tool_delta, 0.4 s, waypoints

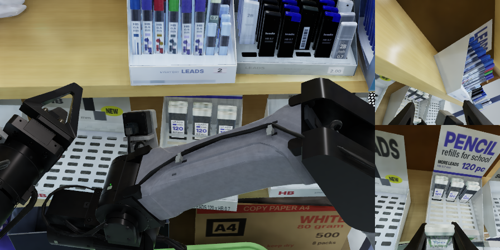R -35 586 464, 14 32 94, 98 -20 -8, 32. L -151 447 436, 39 -2 92, 48 -85 -22, 62. Camera 717, 1 74 67, 100 -1 0

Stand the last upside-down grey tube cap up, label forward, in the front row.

R496501504500500499496 L500500500500500500501
